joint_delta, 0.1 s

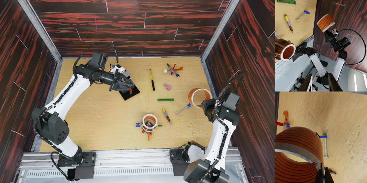R joints -33 54 51 -57 -16 42, 221 -392 187, 56 -4 -83, -78 -35 -52, 5. L joints -24 98 93 -51 65 -51, 292 9 306, -16 -92 -35, 19 -38 91, 29. Camera -108 -8 936, 50 -3 -86, -3 -100 1

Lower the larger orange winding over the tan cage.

R525480488609449404495 L486521498537556453501
